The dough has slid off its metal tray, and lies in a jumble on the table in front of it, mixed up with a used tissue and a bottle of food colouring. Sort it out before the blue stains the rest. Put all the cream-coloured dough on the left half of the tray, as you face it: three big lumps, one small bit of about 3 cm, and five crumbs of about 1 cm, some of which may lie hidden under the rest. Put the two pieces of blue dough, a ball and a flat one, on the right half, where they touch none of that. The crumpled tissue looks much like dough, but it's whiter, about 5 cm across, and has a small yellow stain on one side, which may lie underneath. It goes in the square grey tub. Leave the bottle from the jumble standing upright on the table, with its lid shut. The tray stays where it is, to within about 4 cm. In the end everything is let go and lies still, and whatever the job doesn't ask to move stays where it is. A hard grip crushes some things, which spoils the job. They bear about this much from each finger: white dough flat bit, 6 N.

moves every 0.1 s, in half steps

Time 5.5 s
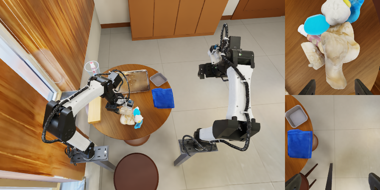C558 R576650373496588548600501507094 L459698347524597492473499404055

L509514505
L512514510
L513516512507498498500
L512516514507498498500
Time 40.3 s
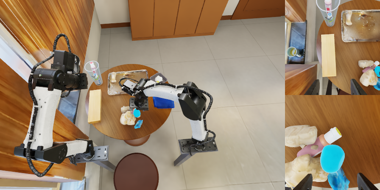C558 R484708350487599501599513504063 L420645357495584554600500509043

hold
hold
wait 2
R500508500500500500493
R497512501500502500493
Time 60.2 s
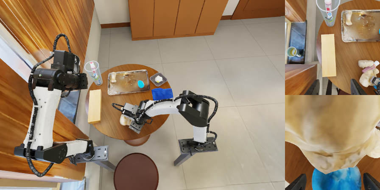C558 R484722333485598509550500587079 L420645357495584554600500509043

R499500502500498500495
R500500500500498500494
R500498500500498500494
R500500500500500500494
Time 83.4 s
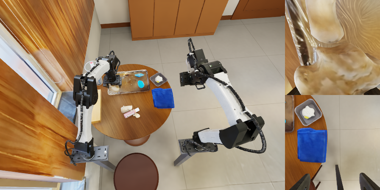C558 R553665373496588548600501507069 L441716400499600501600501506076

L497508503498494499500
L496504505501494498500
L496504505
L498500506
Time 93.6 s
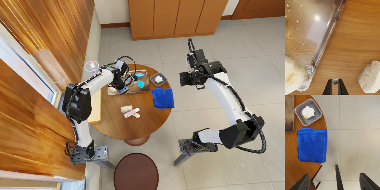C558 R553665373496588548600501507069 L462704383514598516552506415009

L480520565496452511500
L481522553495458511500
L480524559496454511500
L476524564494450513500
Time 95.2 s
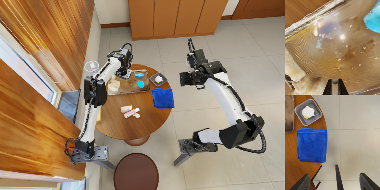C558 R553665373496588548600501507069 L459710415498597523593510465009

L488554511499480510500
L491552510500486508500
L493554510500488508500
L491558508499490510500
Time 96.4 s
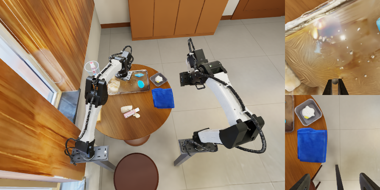C558 R553665373496588548600501507069 L459716416496597523595511470009

L492536500498494508500
L495518503500496506500
L497506501
L498504499
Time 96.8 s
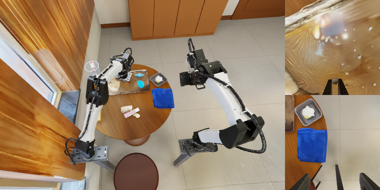C558 R553665373496588548600501507069 L457719416492597522595514472009

hold
hold
hold
L503502499498500499516
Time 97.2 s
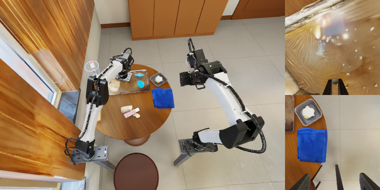C558 R553665373496588548600501507069 L457720417491597522595515473011

L503502499498500499516
L503500499501500498510
L502496501
L502492501
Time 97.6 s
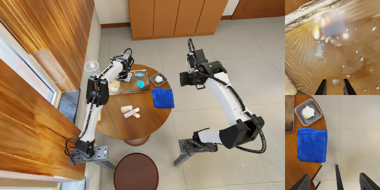C558 R553665373496588548600501507069 L457721417491597522595515473024

L503494499
L503472497498504499500
L506448495497506501500
L513428477496520507500
L517424453492534512500
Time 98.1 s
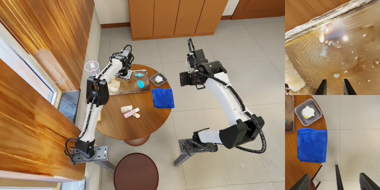C558 R553665373496588548600501507069 L458714418492597524595515471024

L518452416483546520500
L519454399485550522500
L511448419493542517500
L508448427498540514500
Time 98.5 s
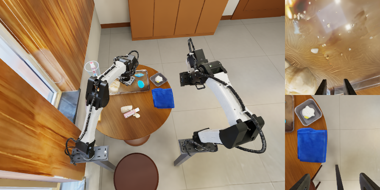C558 R553665373496588548600501507069 L462714404488598516585519451024

L508454429500542515500
L506462441500536513500
L517464440503540511500
L518464436503542511500
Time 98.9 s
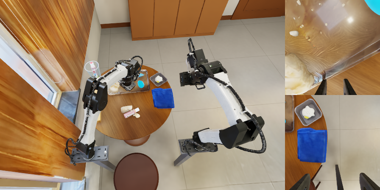C558 R553665373496588548600501507069 L463713392484598514575521437024

L510466447503536511500
L514462443503538511500
L515464438501542511500
L508468442501536511500
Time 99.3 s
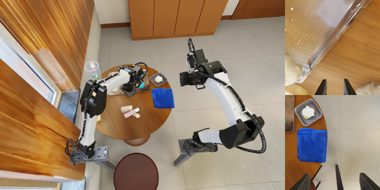C558 R553665373496588548600501507069 L466713381480597514562523425024

L513468437501538511500
L512468435501540511500
L507470444499536510500
L510470442499536510500
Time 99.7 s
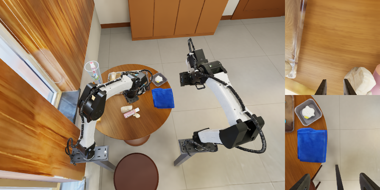C558 R553665373496588548600501507069 L468712371477596515547524415024

L507470445499534510500
L503474442498532512500
L501472456500528508500
L497478463500524508500
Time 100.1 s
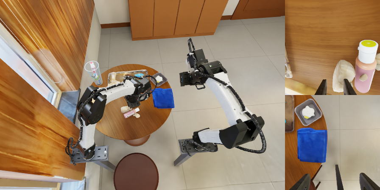C558 R553665373496588548600501507069 L471712364475596516535524409024

L491482470500520508500
L492484472500518506500
L495484475501518504500
L496482478501516503500
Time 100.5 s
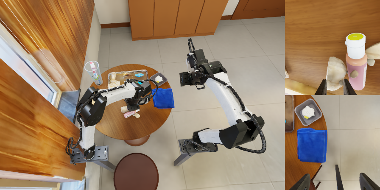C558 R553665373496588548600501507069 L470714359473595515528523407024

L498482480501516503500
L499482483501516503500
L497482482501516503500
L498480487504512501500
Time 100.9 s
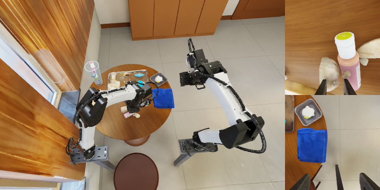C558 R553665373496588548600501507069 L470715357472595515524522406024

L496476492504510501500
L497474497504508499500
L496476499504508499500
L495474496503508499500
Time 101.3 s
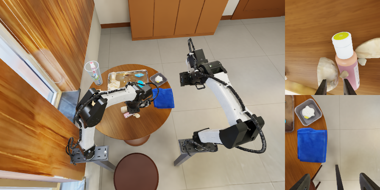C558 R553665373496588548600501507069 L471715356473595516523523406024

L495476496502508501500
L495478496502506501500
L495488496
L494496494
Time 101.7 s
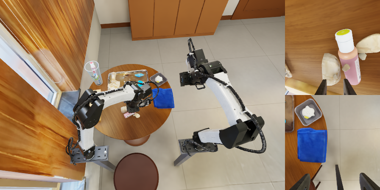C558 R553665373496588548600501507069 L471712357474595519521525405024

L494500494
L494500494
L495500496
L497500497
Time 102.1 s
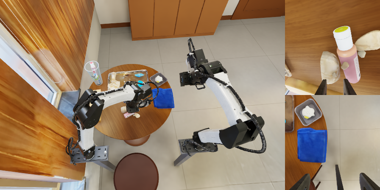C558 R553665373496588548600501507069 L470712356473595518520524405024

hold
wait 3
L499506502
L497512503
L494518505
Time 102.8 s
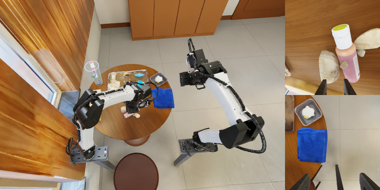C558 R553665373496588548600501507069 L469712356472594517520523405024

L496520507
L500520513
L503514516504500495500
L505512516504500495500
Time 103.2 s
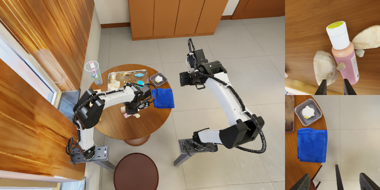C558 R553665373496588548600501507069 L468714355471594517519523405024

L506510514
L506508514
L506508514
L504508514
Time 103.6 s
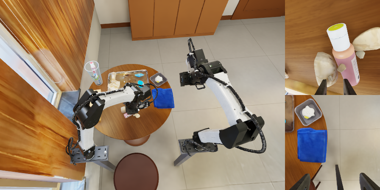C558 R553665373496588548600501507069 L469714355472594518519523405024

L503508511
L501506509
L501506504
L499504502
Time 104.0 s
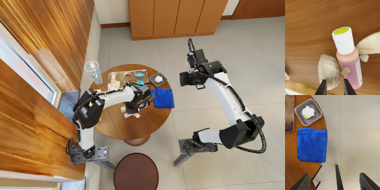C558 R553665373496588548600501507069 L469714357474595519520524405024

L500504500
L498504499
L499504497
L499504497
L499504497
L499504497
L499504497
L499504497
L499504497
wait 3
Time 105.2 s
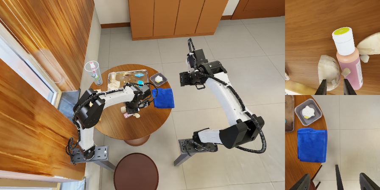C558 R553665373496588548600501507069 L469715357474595518520524405024

hold
L500500500500500500482
L500500500500500500482
L500500500500500500493
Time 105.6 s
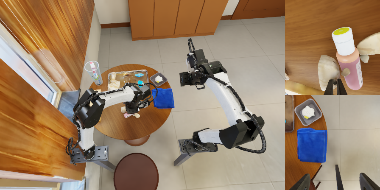C558 R553665373496588548600501507069 L469715357473595518520524405006

hold
hold
hold
L500500500500500500507
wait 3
L495476522501496498500
L491452541501490496500
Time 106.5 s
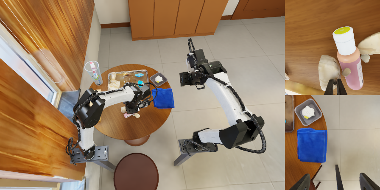C558 R553665373496588548600501507069 L469714358473595518521524405006

L489450568504478493500
L489458581506468487500
L484478579506462487500
L483490574505458485500
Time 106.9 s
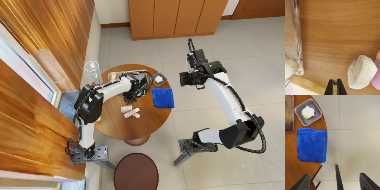C558 R553665373496588548600501507069 L465710372475595519536527411006

L487490576505456483500
L494486580507454479500
L496484580509452478500
L494484580509452478500
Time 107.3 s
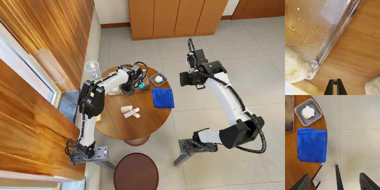C558 R553665373496588548600501507069 L462710385478596518556527422006

L494486578507452477500
L494486578507452477500
L494488578507450477500
L493488575507450477500
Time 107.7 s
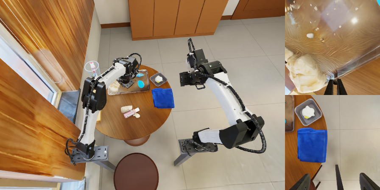C558 R553665373496588548600501507069 L460710400483597518575525439006

L493492575507450477500
L492498571507452477500
L498498547503464482500
L502512528503468484500
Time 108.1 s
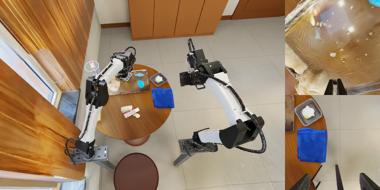C558 R553665373496588548600501507069 L457711411486597519587521456006

L508520515502472486500
L510524516503472484500
L509528519505474485500
L507522519504480487500
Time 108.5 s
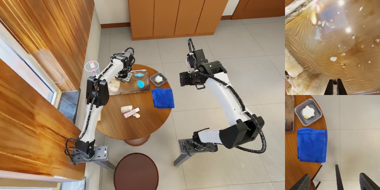C558 R553665373496588548600501507069 L457715411488598517592518465006

L508520515505486489500
L510516514505490491500
L511518512504494493500
L512516514507494492500
